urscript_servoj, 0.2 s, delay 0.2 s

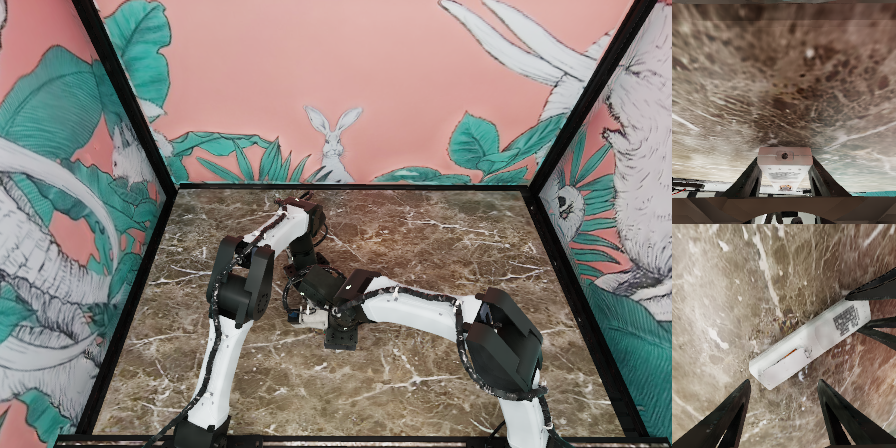R joints 58 118 91 -51 7 -32, 250 56 60, 20 11 -97, 98 -3 20, 69. L joints -24 139 114 -80 15 -49, 364 120 17, -33 -17 -93, 51 -86 -3, 48. Camera -109 61 881, 63 0 -78, 1 -100 0
servoj([1.0209, 2.0521, 1.5878, -0.8966, 0.1195, -0.5523]) # right
rq_move(61) # right
servoj([-0.4251, 2.4263, 1.9938, -1.3995, 0.2682, -0.8619]) # left
rq_move(121) # left

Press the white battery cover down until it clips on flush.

servoj([1.0157, 2.1131, 1.6638, -0.8985, 0.1179, 0.1746]) # right
rq_move(102) # right
servoj([-0.4264, 2.4361, 1.9865, -1.3687, 0.2697, -0.8770]) # left
rq_move(171) # left
